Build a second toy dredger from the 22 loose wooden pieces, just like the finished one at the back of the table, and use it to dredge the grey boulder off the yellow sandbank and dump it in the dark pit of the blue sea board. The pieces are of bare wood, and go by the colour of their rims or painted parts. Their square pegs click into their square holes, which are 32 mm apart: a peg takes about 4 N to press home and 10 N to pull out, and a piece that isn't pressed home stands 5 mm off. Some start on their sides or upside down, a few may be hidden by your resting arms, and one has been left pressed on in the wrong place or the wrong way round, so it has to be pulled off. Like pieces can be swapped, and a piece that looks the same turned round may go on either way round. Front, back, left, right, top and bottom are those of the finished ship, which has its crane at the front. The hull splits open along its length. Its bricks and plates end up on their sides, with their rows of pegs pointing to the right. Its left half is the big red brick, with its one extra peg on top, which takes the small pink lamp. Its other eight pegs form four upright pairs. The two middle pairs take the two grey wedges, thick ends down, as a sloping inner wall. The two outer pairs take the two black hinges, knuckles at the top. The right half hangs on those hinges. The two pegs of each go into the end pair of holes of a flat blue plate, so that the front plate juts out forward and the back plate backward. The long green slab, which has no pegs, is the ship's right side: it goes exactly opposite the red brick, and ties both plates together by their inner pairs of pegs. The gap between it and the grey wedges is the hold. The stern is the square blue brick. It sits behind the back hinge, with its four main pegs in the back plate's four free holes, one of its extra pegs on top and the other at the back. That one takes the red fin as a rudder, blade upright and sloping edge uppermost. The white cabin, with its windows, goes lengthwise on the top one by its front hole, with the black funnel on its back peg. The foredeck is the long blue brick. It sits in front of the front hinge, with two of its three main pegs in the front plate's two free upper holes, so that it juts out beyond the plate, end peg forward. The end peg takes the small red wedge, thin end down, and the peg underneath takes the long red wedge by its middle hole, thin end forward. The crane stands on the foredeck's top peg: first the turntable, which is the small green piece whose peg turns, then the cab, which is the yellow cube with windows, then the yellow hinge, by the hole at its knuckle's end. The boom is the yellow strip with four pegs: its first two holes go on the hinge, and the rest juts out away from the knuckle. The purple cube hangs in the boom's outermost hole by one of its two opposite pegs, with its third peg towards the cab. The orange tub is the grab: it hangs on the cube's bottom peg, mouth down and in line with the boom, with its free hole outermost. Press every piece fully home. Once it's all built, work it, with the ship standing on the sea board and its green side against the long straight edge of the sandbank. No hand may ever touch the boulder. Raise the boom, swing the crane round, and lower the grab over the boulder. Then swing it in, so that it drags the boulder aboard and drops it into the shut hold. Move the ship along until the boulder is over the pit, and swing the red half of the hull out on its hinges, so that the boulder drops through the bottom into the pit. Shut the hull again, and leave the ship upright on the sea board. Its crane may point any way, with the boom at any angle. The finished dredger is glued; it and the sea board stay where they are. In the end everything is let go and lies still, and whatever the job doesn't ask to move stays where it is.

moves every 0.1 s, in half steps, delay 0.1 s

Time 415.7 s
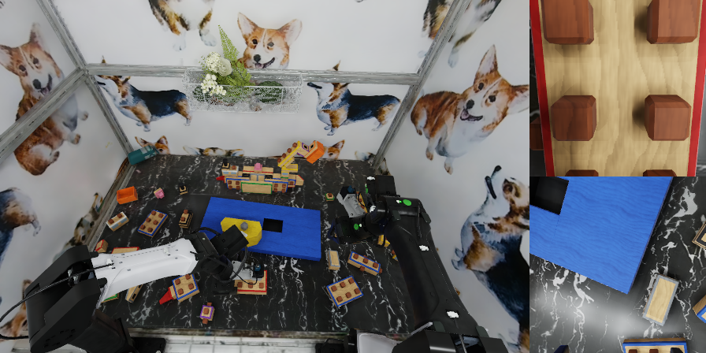C550 R559660329474592529596520521056 L481695308527596499497500400064

R598522470513512462500 L490536500501500509490
R575514476510508469500 L490526500502500506490
R545502491509502477500 L490520500502500506490
R525498498506500484500 L489518498502500506490
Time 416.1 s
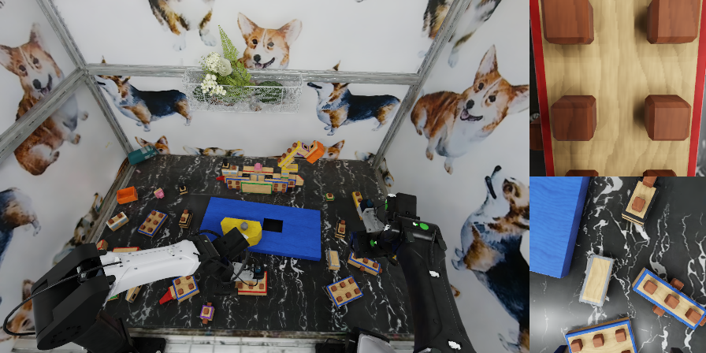C550 R573665324492593535599504513056 L481698308527596499497500400064

R513494501505498489500 L488516496500500507490
R510494500504498492500 L488516496500500507490
R509494499503498493500 L488514496500500507490
R506496498503500493500 L491512497500500507490
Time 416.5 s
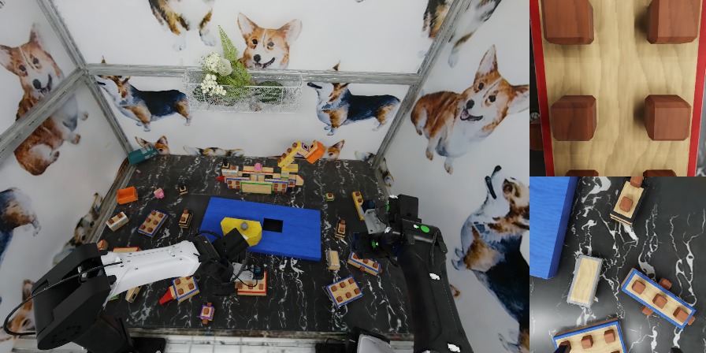C550 R575665324495593536599500513056 L481699308526596500497500400064

R505496497 L494508499
R503496498 L497504499
hold
hold
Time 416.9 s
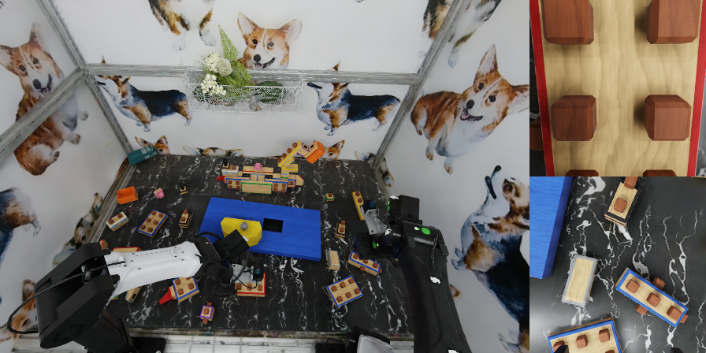C550 R576664324497593537599498513056 L480700308524597500497501400064

hold
hold
L497500499500500500522
L497500499500500500522
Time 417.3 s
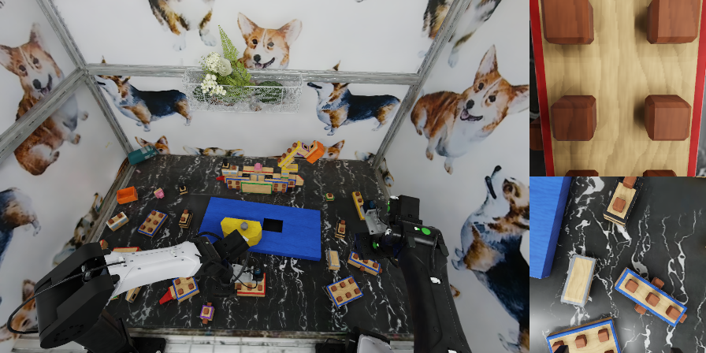C550 R576664324498593537599497513056 L480700308524597500497501400064

L497500499500500500520
hold
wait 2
L494468499
L487436499
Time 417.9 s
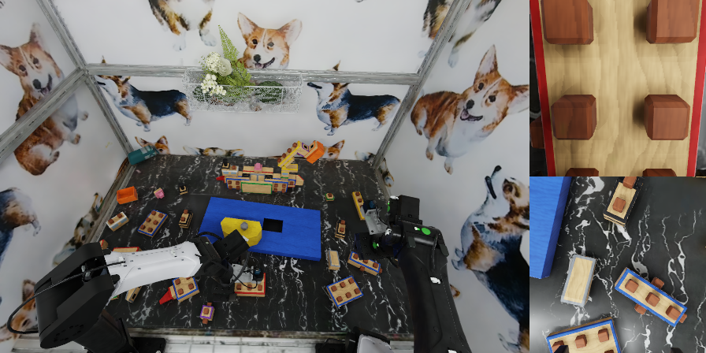C550 R576664324498593537599497513056 L480700308524597500497500400084

L466408514496484501500
L451386531496466498500
L413404547487434502500
L380428547477410506500
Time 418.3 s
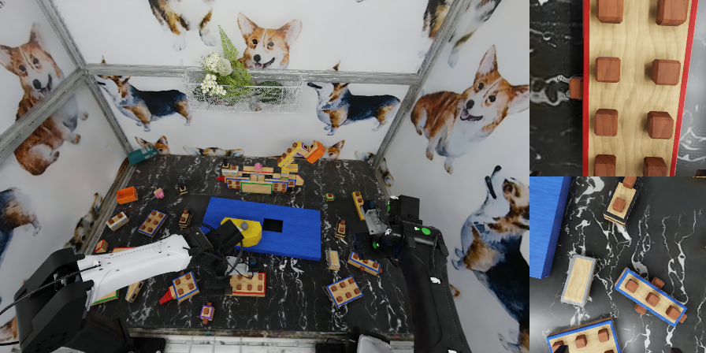C550 R576664324498593537599497513056 L475689311524597501507500400084

L360454539471390507500
L357464531467380505500
L363470518469374501500
L365478507468372500500
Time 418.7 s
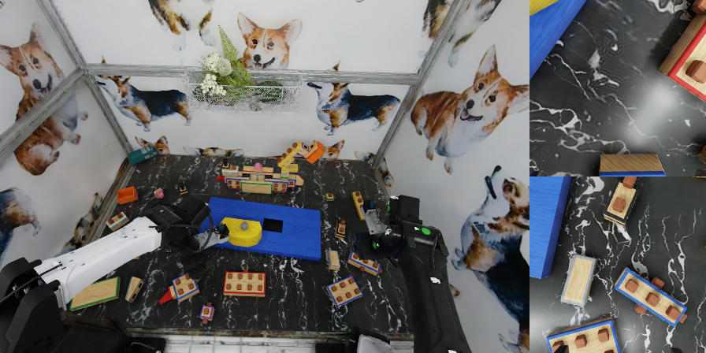C550 R576664324498593537599497513056 L454682319519598503560490420085

L371488488467372498500
L376496477466370499500
L384504465464370497500
L391508460466370496500
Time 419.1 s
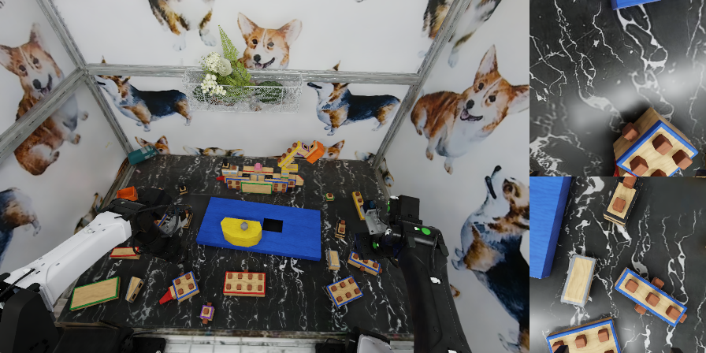C550 R576664324498593537599497513056 L433680321517599501596484478085

L400514449465370495500
L407516444465370495500
L420518438465372495500
L428520433467372494500
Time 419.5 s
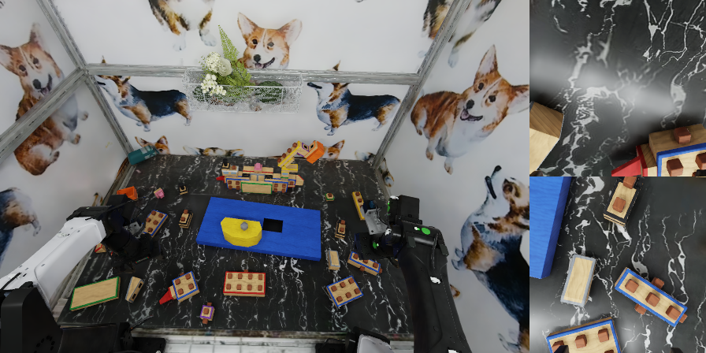C550 R576664324498593537599497513056 L416683316518598497588486546085

L444516434469382494500
L456512438471394493500
L475506452477418494500
L486504461481438493500
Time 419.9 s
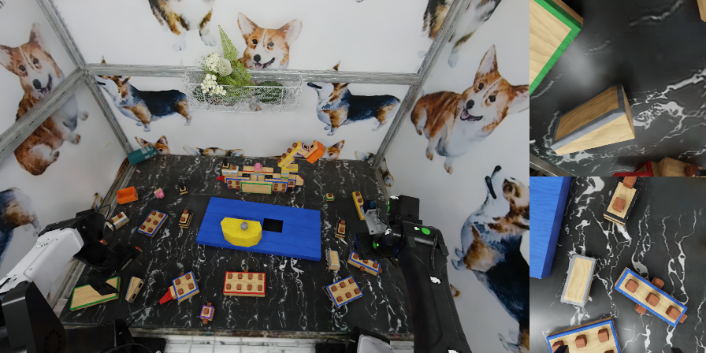C550 R576664324498593537599497513056 L406687308522597495545495589085

L499500474487462495500
L504496481492478496500
L507494486495488496500
L507494486497494495500
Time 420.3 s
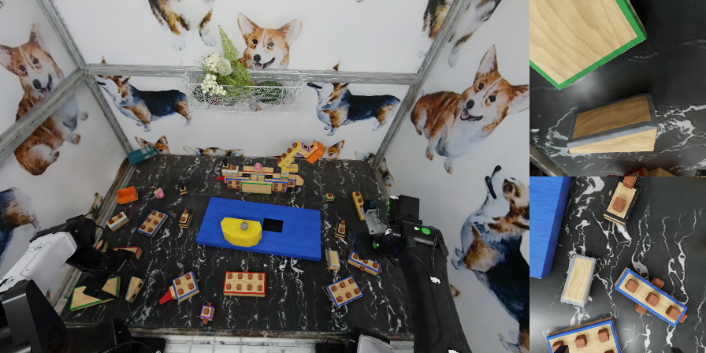C550 R576664324498593537599497513056 L404688307524597494528499596085

L507494486497494495500
L507494486497496495500
L507494488
L504496492
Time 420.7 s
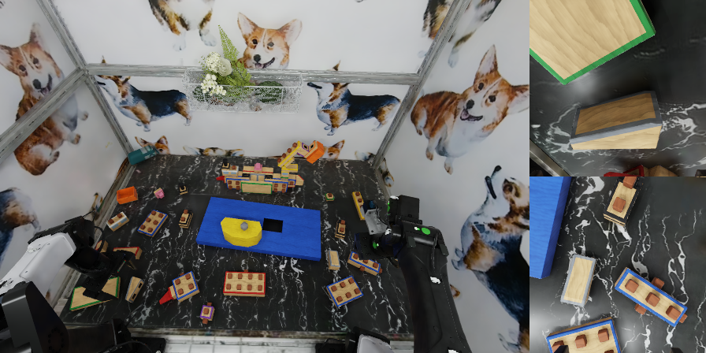C550 R576664324498593537599497513056 L404688306525597494525499597085

L504498495
hold
hold
hold
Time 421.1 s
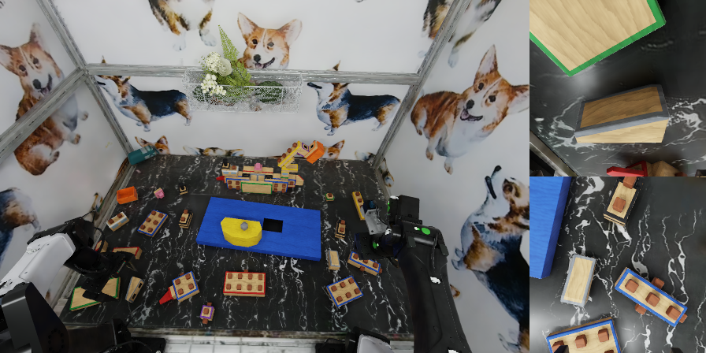C550 R576664324498593537599497513056 L405687305526596493525500597085

hold
L503520501
L504536499
L504536502
L502534511
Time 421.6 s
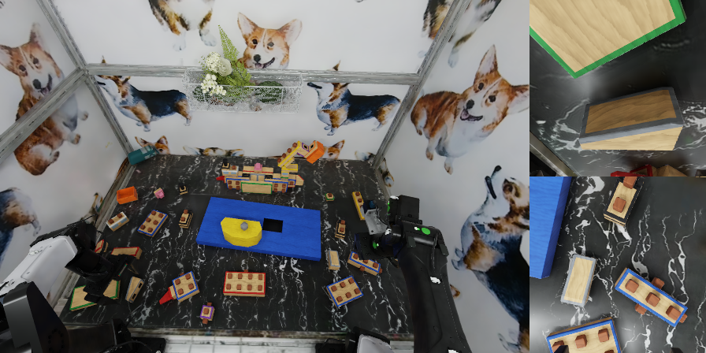C550 R576664324498593537599497513056 L406690303527596492524502597085

L498534516505500504500
L502536513
L501532512
L500524514
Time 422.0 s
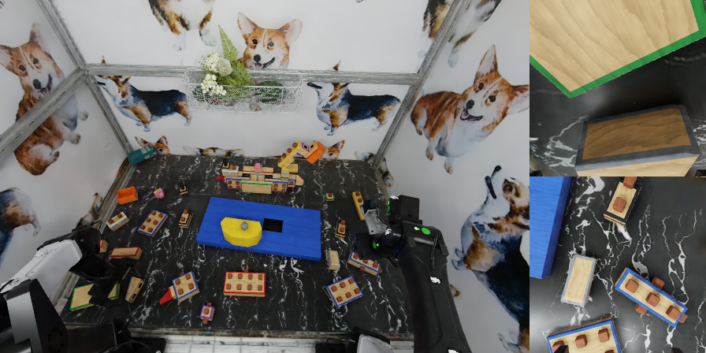C550 R576664324498593537599497513056 L406694303527596492523501597085

L499522513
L501522512
L501524509
L501524509
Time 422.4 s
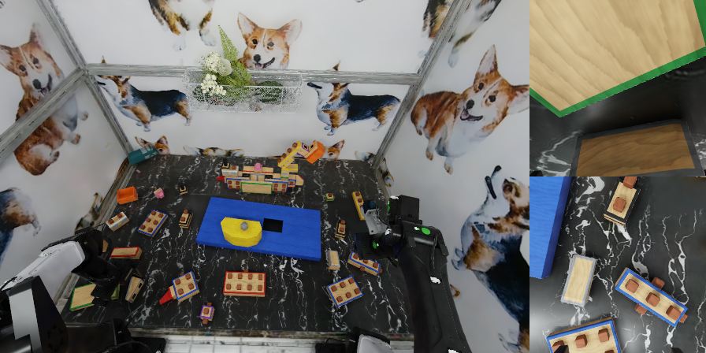C550 R576664324498593537599497513056 L407697303526596493523501597085

L501518509
L500514510
L500508510
L501508509
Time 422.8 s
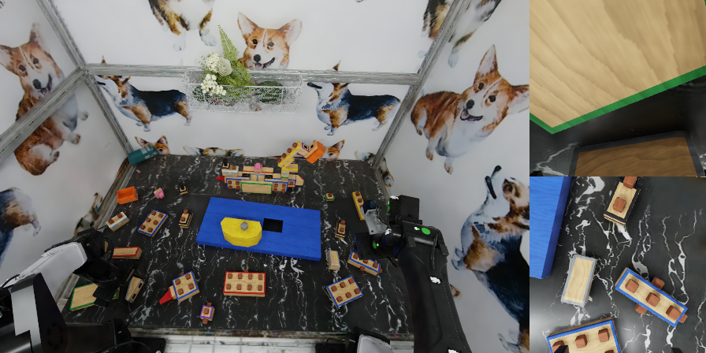C550 R576664324498593537599497513056 L407699303526596494523500597085

L502508506
L502508506
L501506504
L501502504
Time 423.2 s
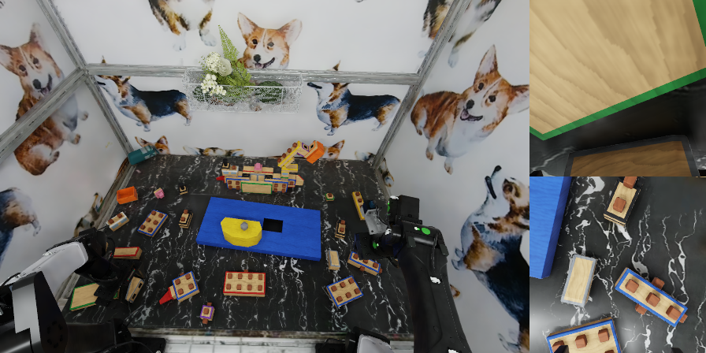C550 R576664324498593537599497513056 L407700304526596493524500597085

hold
hold
hold
L500500500500500500460
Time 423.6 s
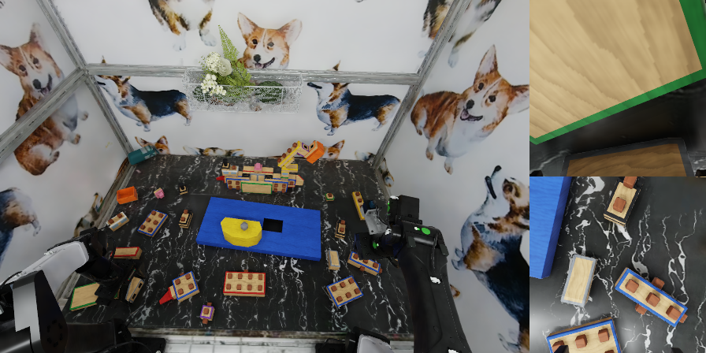C550 R576664324498593537599497513056 L407700304525597494524500597085

L500500500500500500460
L500500500500500500460
L500500500500500500460
L500500500500500500460
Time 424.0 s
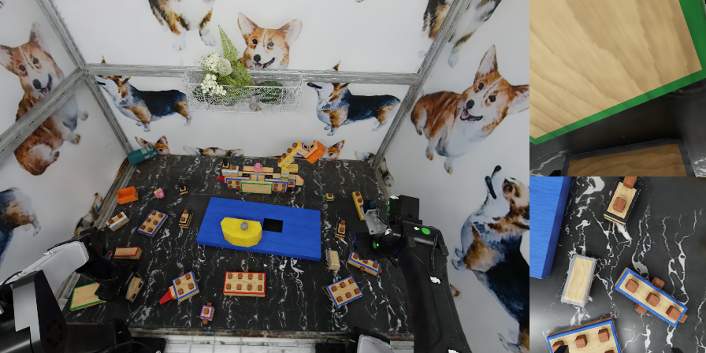C550 R576664324498593537599497513056 L407700304525597494524500597063

L500500500500500500460
hold
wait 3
R493518507493474493527 L499466503503504501490
R485536513486448483527 L501434504504506499490
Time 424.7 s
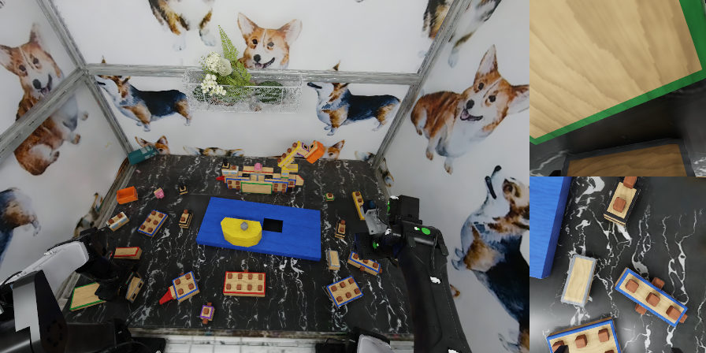C550 R576664324498593537599497513062 L407700304526596493524500597063

R475558520478412474515 L507424532532536500490
R471570522475386466500 L515432555559564501490
R469576518474370465500 L525454563577590506490
R470578516474362465500 L526466574584602511490
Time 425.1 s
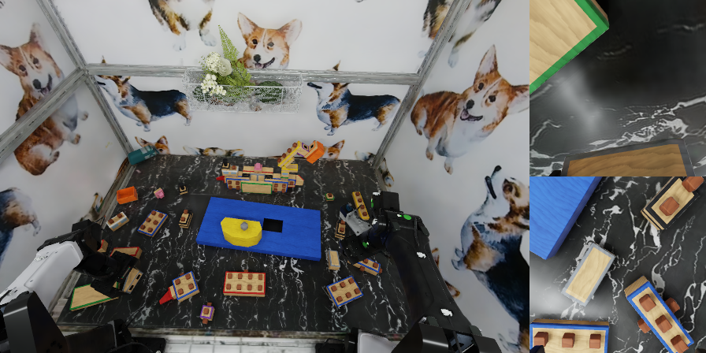C550 R571674326493597522585494552083 L408691309524597506539484591063

R473570511477368470500 L528472580591608521490
R477562506480376475500 L526470589596612527490
R487544502485402481500 L527464590602612537490
R493530500488424486500 L527456593606610542490
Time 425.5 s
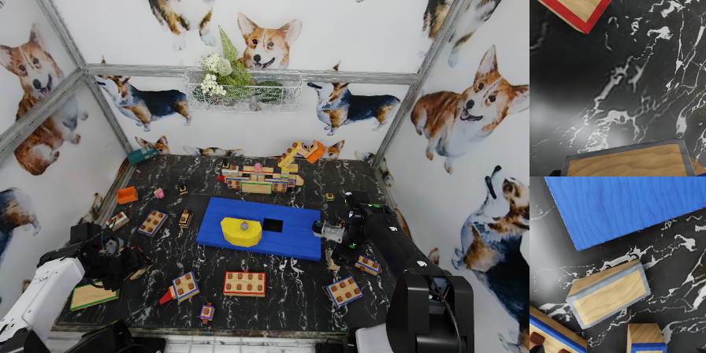C550 R566686328496600505537497593083 L412689316528591530577460549063

R501516497493452490500 L529456589608610550490
R502506496494470492500 L530456588612608555490
R504500495497484495500 L530492576601598553490
R503500493495490496500 L528522566592588551490
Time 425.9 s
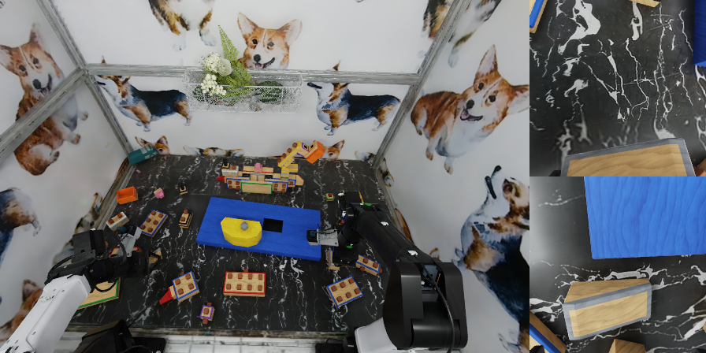C550 R565689329498600503514498599083 L417689323534578552594467488063

R503500493495494496500 L519534553573566540490
R504500492495494496500 L511524548559546530490
R503498493495496496500 L501496552553530522490
R503498493 L497494546542518515490
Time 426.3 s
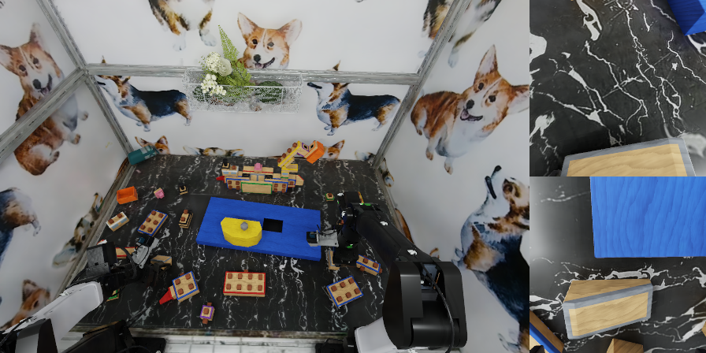C550 R565689329499600502511498599083 L420701325541571558588486455063

R501498494 L498498533529512511490
L497504524520508508490
L497502514514506507490
L498500508511504505490
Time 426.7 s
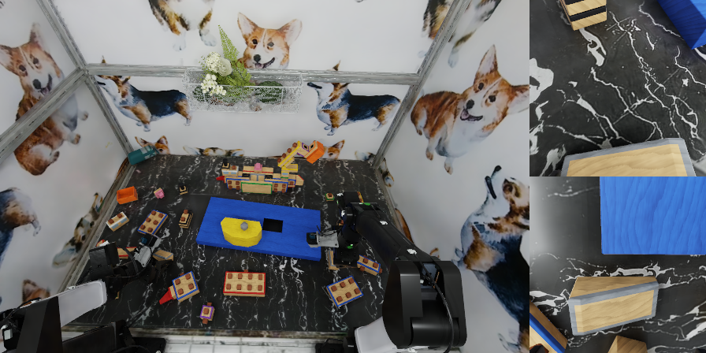C550 R566689328500600500510500600083 L419702330542565564586495449063

L498500504508502504490
L498500501505502504490
hold
hold
